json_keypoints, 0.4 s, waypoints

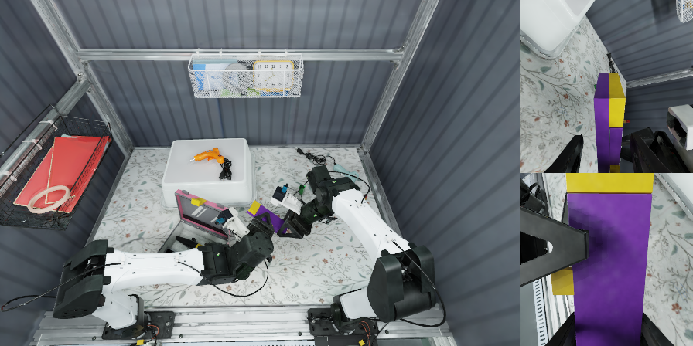R 224 -134 174, -5 69 -72, 87 -32 -37, 48. L 232 -68 204, 88 -31 -37, 17 -51 84, 43. Camera -133 -60 867, 64 0 -77, -2 -100 -1
{"right": {"points": [229.9, -216.1, 261.3, 193.7, -122.8, 186.8, 253.4, -144.5, 161.9]}, "left": {"points": [126.5, -30.3, 247.9, 236.9, -84.2, 230.6, 226.3, -52.0, 177.4]}}

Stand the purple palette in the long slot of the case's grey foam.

{"right": {"points": [229.9, -216.0, 261.3, 196.8, -123.7, 185.7, 250.2, -143.1, 163.4]}, "left": {"points": [127.2, -31.1, 249.7, 236.6, -82.8, 228.0, 227.2, -55.7, 182.5]}}
